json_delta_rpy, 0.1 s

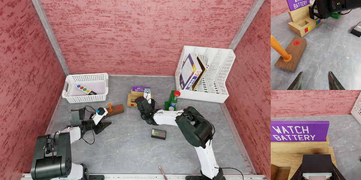R 472 -19 74, 91 -8 -41, -8 -100 1, 44. L 307 217 80, 51 -74 -45, -82 -57 0, 45. Camera -128 71 884, 64 -2 -77, 0 -100 2

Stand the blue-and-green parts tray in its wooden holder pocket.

{"right": {"rotation": {"roll": -0.3, "pitch": 0.3, "yaw": 0.0}, "grip": 0.00}}
